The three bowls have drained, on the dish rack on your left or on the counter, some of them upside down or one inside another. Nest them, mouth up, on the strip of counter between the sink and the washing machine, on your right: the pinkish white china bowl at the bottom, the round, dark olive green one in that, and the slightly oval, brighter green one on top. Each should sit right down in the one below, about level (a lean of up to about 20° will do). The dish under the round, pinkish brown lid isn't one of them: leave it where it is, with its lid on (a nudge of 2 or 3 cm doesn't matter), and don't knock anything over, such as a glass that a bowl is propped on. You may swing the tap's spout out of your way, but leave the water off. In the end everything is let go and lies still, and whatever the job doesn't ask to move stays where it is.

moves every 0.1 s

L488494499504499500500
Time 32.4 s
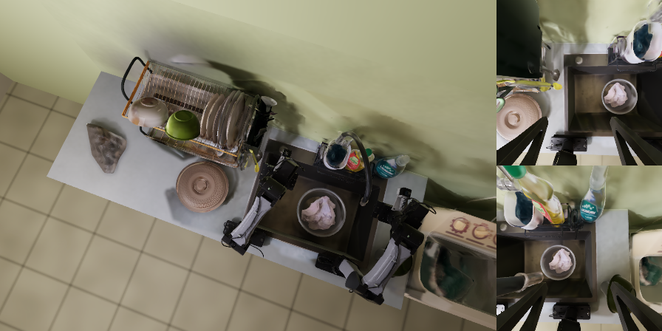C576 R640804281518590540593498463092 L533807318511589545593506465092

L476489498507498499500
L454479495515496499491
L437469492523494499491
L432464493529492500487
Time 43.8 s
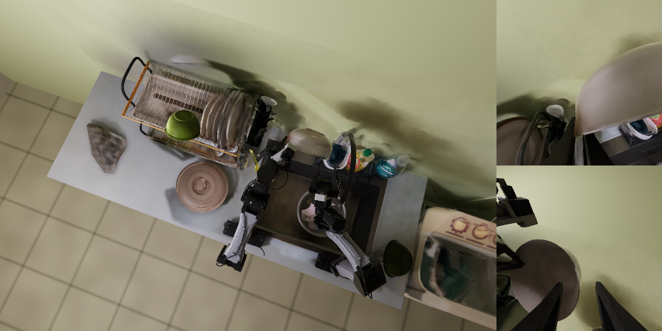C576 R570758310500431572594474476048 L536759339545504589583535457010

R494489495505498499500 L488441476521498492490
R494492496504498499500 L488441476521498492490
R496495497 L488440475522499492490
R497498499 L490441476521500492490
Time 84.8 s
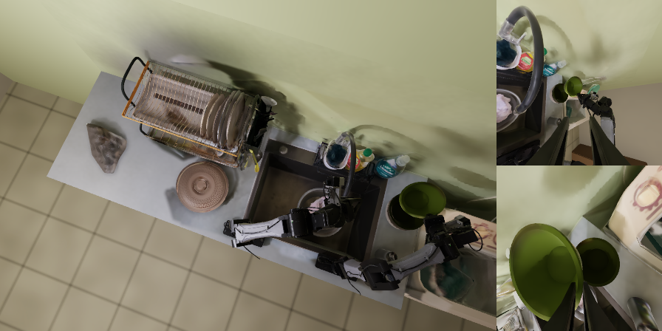C576 R688820272523583551532543416011 L594761285582538543552419473031

R510559476484504517490 L502502500
R503547479486503515490 L502502500
R499542481488502514490 L502502500
R495531483490501512490 L502502500
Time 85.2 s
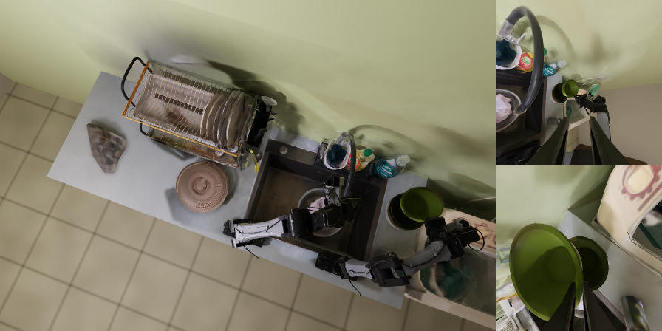C576 R693830269518588544526538412011 L594761285582538543552419473031

R492522485492501510490 L502502500
R490517487493501509490 L502502500
R489516489494501509490 L502502500
R489516489494501509490 L501502500
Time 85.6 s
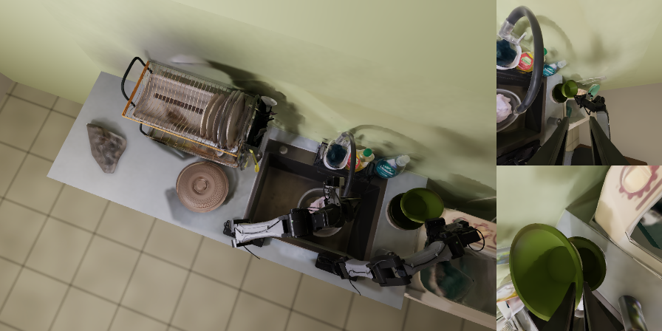C576 R693831269517589543526538411011 L594761285582538543552419473031

R489516489494501509490 L501502500
R489515490494501509490 L501502500
R490512492495500507490 L501502500
R492507495497500505490 L501502500
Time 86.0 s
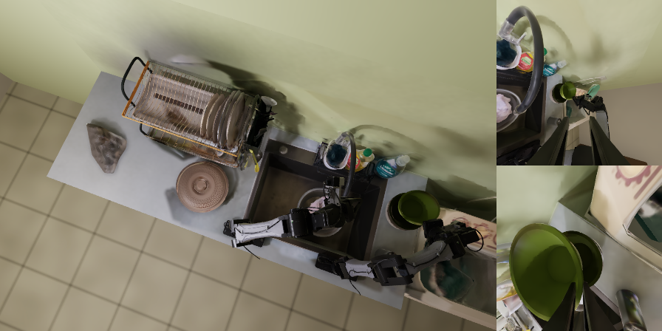C576 R691834267512592538523535409011 L594761285582538543552419473031

R495502497 L501502500
R497500499 L501502500
hold
hold
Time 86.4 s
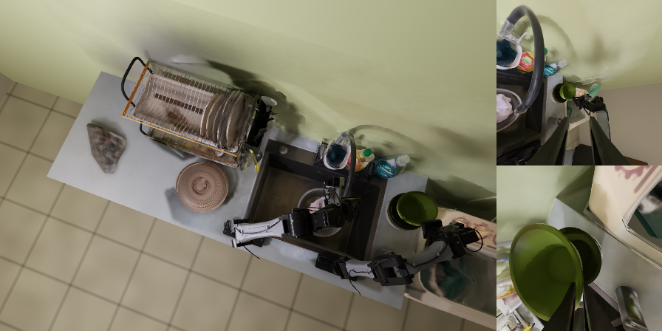C576 R690835266510592537523534409011 L594761285581539543553419473031

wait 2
R501510499
R501520498
R501529497
R504530498
R508521500502500495490
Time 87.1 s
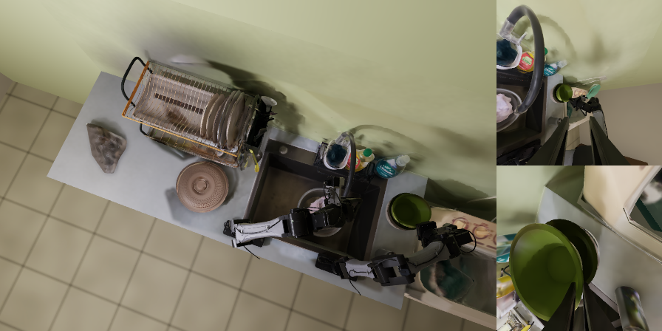C576 R688844264506593535521534408011 L594761285581539543553419473031

R509515502502500494490
R509512503502499494490
R506513503502499495490
R504510502502499496490
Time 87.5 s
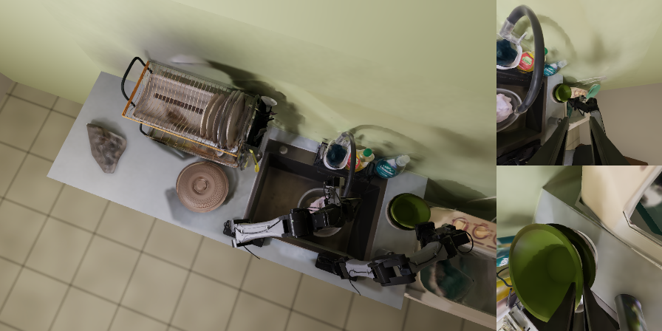C576 R690848264509593536521534408011 L594761285581539543553419473031

R503506502501499497490
R502503502
R500502503
R500502503501499498521
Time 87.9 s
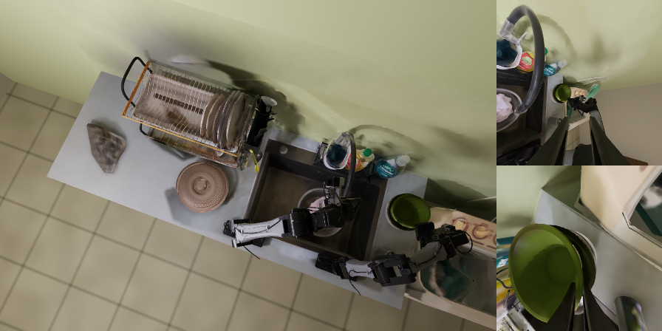C576 R690849264510593537522534408013 L594761285581539543553419473031

R500502503501499498521
R500501502501499498518
R501499502
R502497502
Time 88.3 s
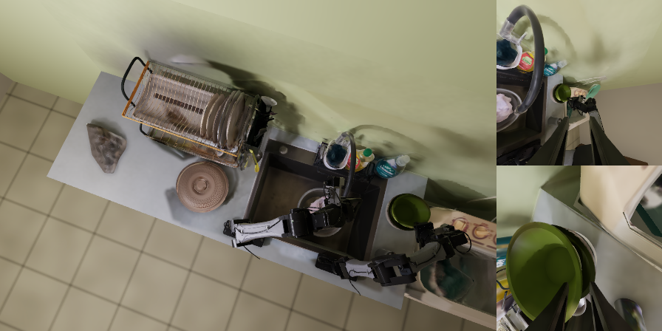C576 R690850264510592537522534409032 L594761285581539543553419473031

R501497501
R500496501
R499497500
R498486497
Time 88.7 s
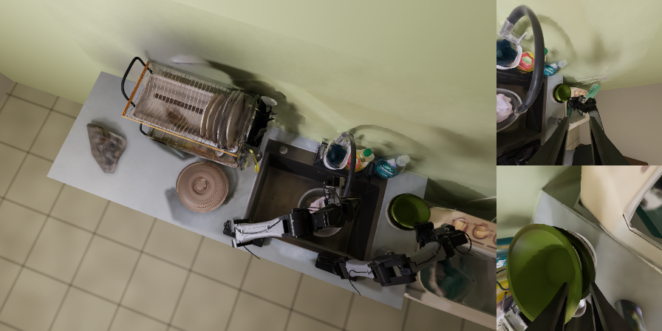C576 R691850264511592537523534409032 L594761285581539543553419473031

R498476493
R496463490
R495452486
R492451485
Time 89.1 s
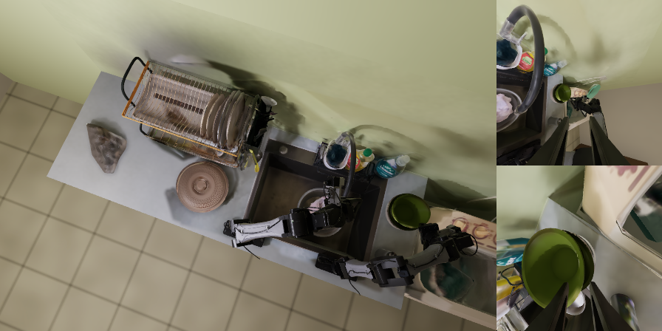C576 R692840262515592538524533409032 L594761285581539543553419473031

R488456486500500503500
R485467489500500505500
R484475490500500506500
R485485493500500506500
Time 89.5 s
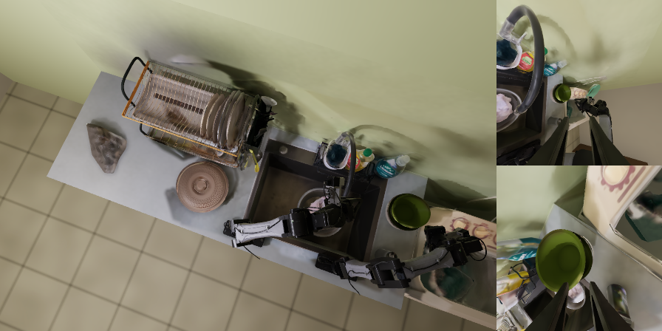C576 R691831259515592537524533409032 L594761285581539543553419473031

R488490496501500505500
R491493498501500504500
R493493499501500503500
R494492499501500503500
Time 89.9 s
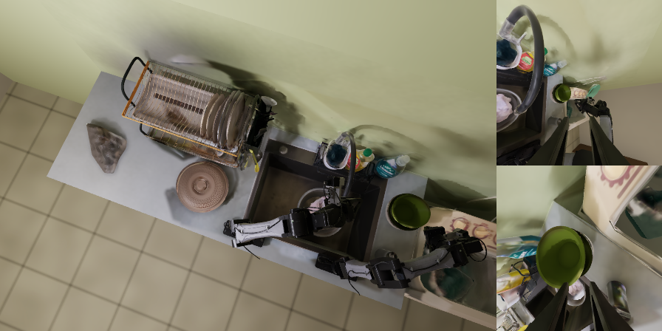C576 R690830259513592537524533409032 L594761285581539543553419473031

R495492499
R496493499
R497498499
R498501500
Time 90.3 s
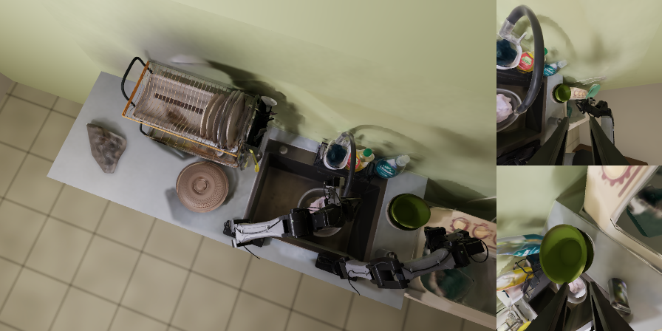C576 R689828258512592537523534409032 L594761285581539543553419473031

hold
hold
hold
R501501500
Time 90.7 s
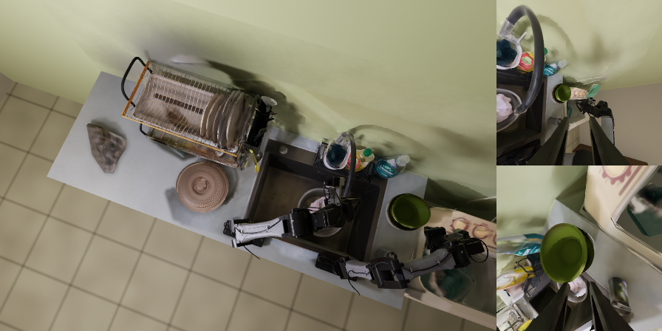C576 R689828258512592538523534409032 L594761285581539543553419473031

R501502500
R501502500
R501502500
R501502500
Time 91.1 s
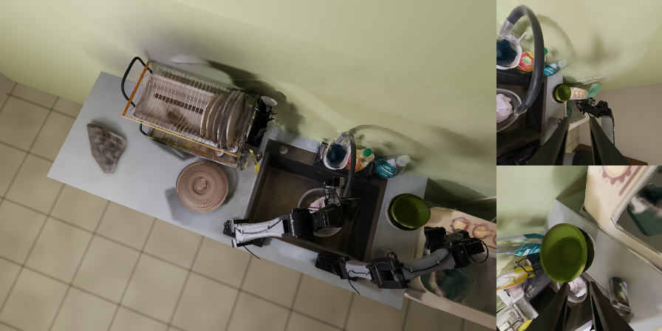C576 R689828258512592538523534409032 L594761285581539543553419473031

hold
hold
hold
hold
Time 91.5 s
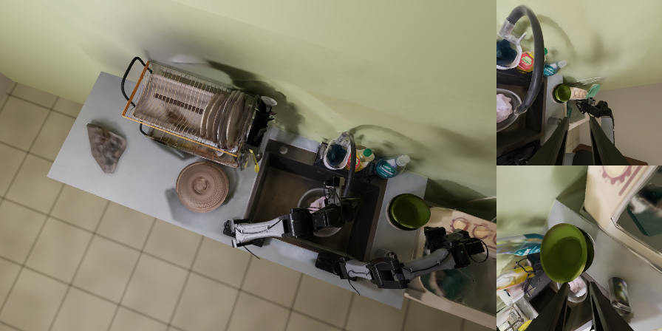C576 R689828258512592538523534409032 L594761285581539543553419473031

hold
hold
hold
hold
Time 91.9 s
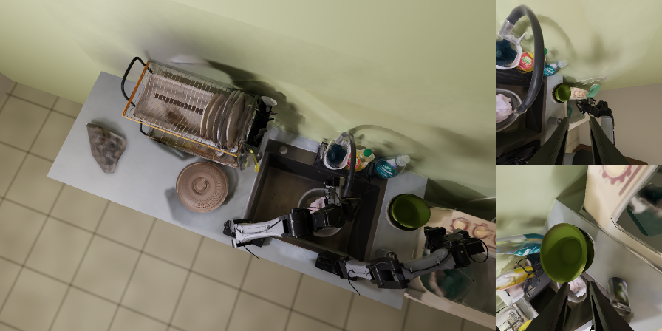C576 R689828258512592538523534409032 L594761285581539543553419473031

done
